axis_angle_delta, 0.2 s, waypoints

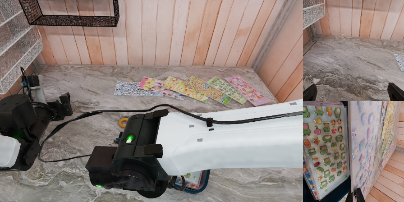R 178 -49 140, 64 -34 -69, 62 -30 72, 4. L 384 320 126, 98 8 -19, 9 -99 6, 91. Camera -48 25 534, 71 -5 -70, -3 -100 4

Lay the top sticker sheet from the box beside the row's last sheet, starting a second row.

right position: 1.3 -3.4 -0.5; rotation: -0.01 -0.02 -1.00 5.3; gripper: 0.0
left position: 0.0 0.0 0.0
